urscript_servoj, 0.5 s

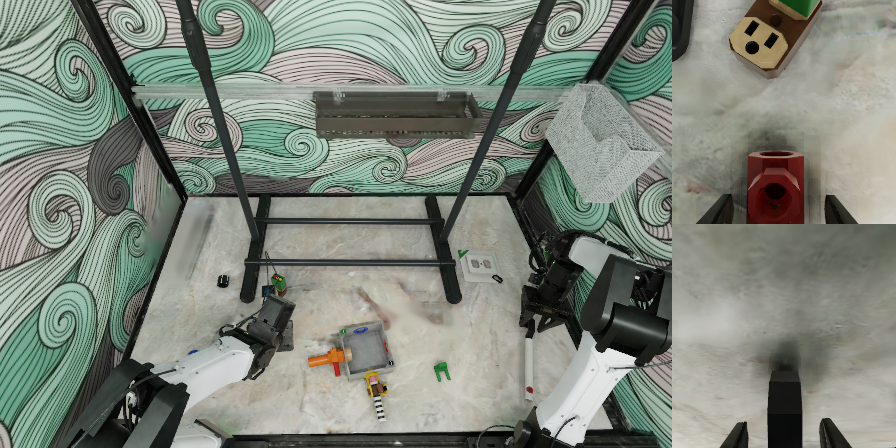R joints -23 121 84 -76 2 -4, 274 -430 35, -34 13 -93, -35 -94 0, 38. L joints -26 80 26 -10 -15 -27, 267 217 24, 51 2 -86, 6 -100 1, 51. Camera -52 74 844, 63 -1 -78, -1 -100 1
servoj([-0.4034, 2.1200, 1.4668, -1.3179, 0.0264, -0.0623]) # right
rq_move(155) # right
servoj([-0.4548, 1.3942, 0.4620, -0.1694, -0.2601, -0.4737]) # left
rq_move(119) # left

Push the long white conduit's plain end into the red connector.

servoj([-0.3998, 2.0995, 1.4539, -1.2936, 0.0260, -0.0681]) # right
rq_move(170) # right
servoj([-0.4447, 1.4143, 0.4533, -0.1505, -0.2508, -0.4570]) # left
rq_move(129) # left
